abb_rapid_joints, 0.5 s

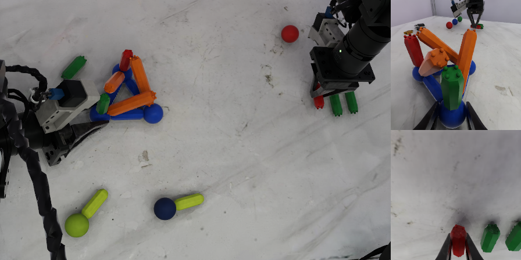R joints 4 115 82 -63 -1 3, 343 -276 25, -12 1 -99, 1 -100 -1, 17. L joints -7 116 22 66 60 25, 298 123 25, 34 -91 -24, -94 -35 1, 33. Camera 3 201 728, 34 -30 -89, -11 -95 27
T_ROB_R: MoveAbsJ [4.0,115.2,82.2,-63.0,-1.3,3.4], vmax, fine, tool0;
T_ROB_R: g_MoveTo 16.8;
T_ROB_L: MoveAbsJ [-6.5,115.5,21.6,66.5,59.9,24.7], vmax, fine, tool0;
T_ROB_L: g_MoveTo 33.2;

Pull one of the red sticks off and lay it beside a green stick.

T_ROB_R: MoveAbsJ [3.5,115.8,80.7,-63.0,-0.9,3.4], vmax, fine, tool0;
T_ROB_R: g_MoveTo 0.0;
T_ROB_L: MoveAbsJ [-6.2,115.1,21.4,66.4,58.3,24.3], vmax, fine, tool0;
T_ROB_L: g_MoveTo 0.0;
